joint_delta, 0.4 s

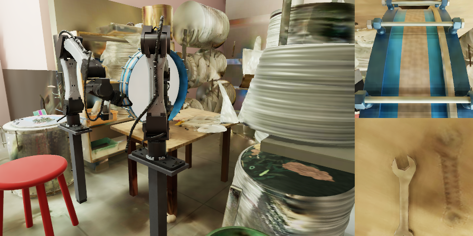R joints 42 95 60 -49 0 15, 224 -107 65, 8 8 -99, 45 -89 -3, 34. L joints -92 88 54 -54 -63 97, 143 51 160, 89 -4 -45, 8 99 7, 71. Camera -487 -828 325, 73 64 -22, 66 -75 0

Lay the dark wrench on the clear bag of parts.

R515545477558493524501 L500500500500500500459
